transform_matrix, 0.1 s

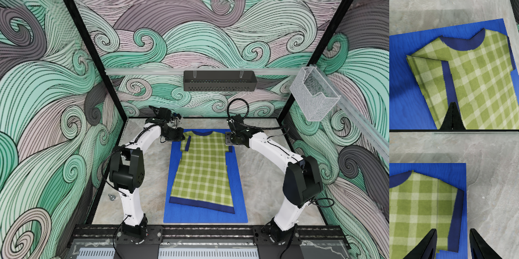R 426 -142 170, 58 2 -82, 2 -100 -1, 41. L 440 122 161, 29 -58 -76, -34 -81 48, 0. Camera -135 57 899, 65 0 -76, 0 -100 0
right matrix: 0.816 0.015 0.578 0.426 0.005 -1.000 0.019 -0.142 0.578 -0.012 -0.816 0.170; gripper: 0.041
left matrix: 0.895 -0.340 0.289 0.440 -0.121 -0.808 -0.576 0.122 0.429 0.481 -0.765 0.161; gripper: 0.000

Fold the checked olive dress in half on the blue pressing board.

right matrix: 0.814 -0.120 0.568 0.425 -0.100 -0.993 -0.068 -0.149 0.572 -0.002 -0.820 0.166
left matrix: 0.900 -0.293 0.322 0.437 -0.062 -0.819 -0.570 0.119 0.431 0.493 -0.755 0.169
